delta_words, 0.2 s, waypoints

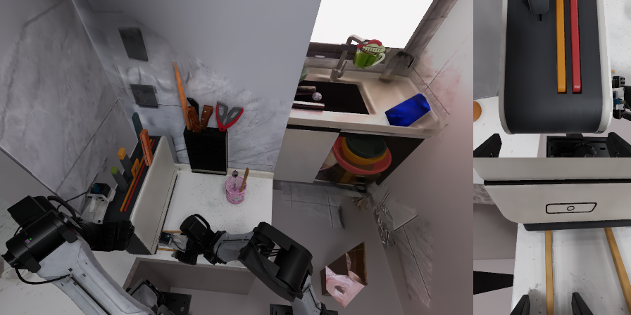R -191 837 242, -71 70 8, 10 -1 100, 37. L -307 585 220, 3 87 49, 100 0 -6, 95. Camera 851, 2 78 62, 100 -3 0

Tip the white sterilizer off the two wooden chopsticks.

R right 5 down 8 near 4 tipnear 1 tipright 1 open 1 L down 30 away 14 tipnear 2 ccw 1
